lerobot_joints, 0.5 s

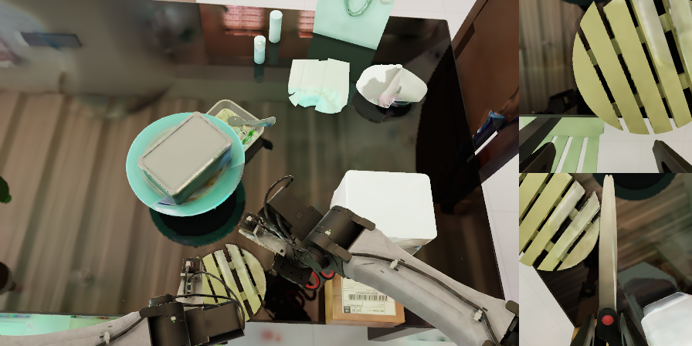R joints 51 91 74 -59 2 -15, 215 -53 132, 17 16 -97, 90 -43 8, 25. L joints -73 74 42 -53 -14 -74, 104 125 60, 26 0 -97, 2 -100 0, 91. Camera 7 13 903, 44 0 -90, 3 -100 2
{"right_j1.pos": 50.7, "right_j2.pos": 91.4, "right_j3.pos": 73.7, "right_j4.pos": -58.5, "right_j5.pos": 2.4, "right_j6.pos": -14.9, "right_grip.pos": 27, "left_j1.pos": -73.4, "left_j2.pos": 74.1, "left_j3.pos": 42.0, "left_j4.pos": -52.7, "left_j5.pos": -13.6, "left_j6.pos": -73.6, "left_grip.pos": 99}

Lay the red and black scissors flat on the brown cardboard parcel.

{"right_j1.pos": 45.2, "right_j2.pos": 74.8, "right_j3.pos": 63.3, "right_j4.pos": -65.7, "right_j5.pos": -2.1, "right_j6.pos": -32.6, "right_grip.pos": 21, "left_j1.pos": -78.8, "left_j2.pos": 74.3, "left_j3.pos": 35.5, "left_j4.pos": -42.6, "left_j5.pos": -14.4, "left_j6.pos": -58.9, "left_grip.pos": 100}
